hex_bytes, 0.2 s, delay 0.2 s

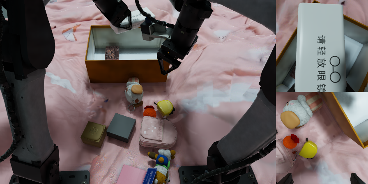R 103 388 418, -15 99 7, 52 2 85, 77. L -36 354 573, 44 83 33, 54 5 -84, 53. Camera 677, 2 78 62, 100 -2 0

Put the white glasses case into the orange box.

7F16BF8A58057AB7802B87D176C94A7AA8308D276D
